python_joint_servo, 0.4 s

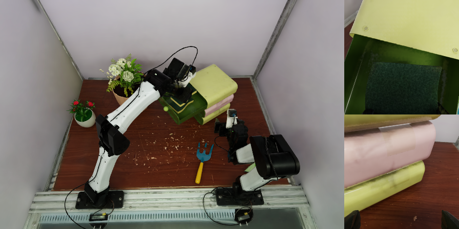R joints 3 88 11 61 3 -2, 356 -296 93, 94 0 -34, 1 -100 4, 89. L joints -44 127 138 -63 -1 -1, 403 -77 255, 44 -41 -80, -68 -73 0, 52. Camera -157 -12 920, 56 -1 -83, -2 -100 -1
right.servo_j([0.056, 1.535, 0.191, 1.071, 0.050, -0.041])
right.gripper.move(0.089)
left.servo_j([-0.763, 2.218, 2.416, -1.108, -0.023, -0.013])
left.gripper.move(0.052)

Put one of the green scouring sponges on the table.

left.servo_j([-0.764, 2.229, 2.439, -1.118, -0.025, -0.016])
left.gripper.move(0.042)
